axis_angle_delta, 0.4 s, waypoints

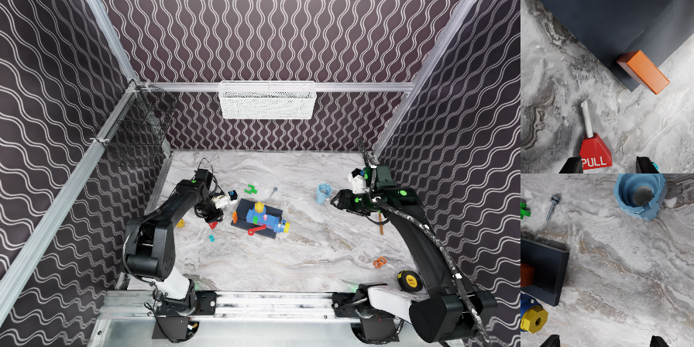R 284 -230 220, 42 32 -85, -6 -92 -38, 54. L 305 225 86, 11 -24 -97, -87 -49 2, 35. Camera -104 45 890, 62 1 -79, 1 -100 0

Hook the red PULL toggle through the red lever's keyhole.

right rotation: -0.38 -0.92 0.10 0.1; gripper: 5.6
left position: 1.4 1.3 -2.1; rotation: 0.54 0.06 0.84 6.3; gripper: 3.6
